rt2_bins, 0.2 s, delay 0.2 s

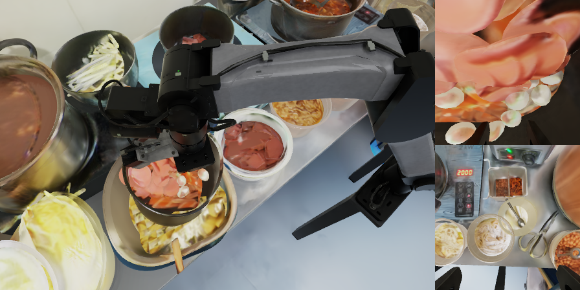R 267 -270 314, 46 2 -89, 1 -100 -1, 92. L 318 561 115, 18 -5 -98, 91 -37 18, 37. Camera 111 665 591, 34 -29 -89, -64 -76 0

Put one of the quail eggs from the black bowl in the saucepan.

0 128 128 128 128 128 128 0 128 127 125 128 129 128 150
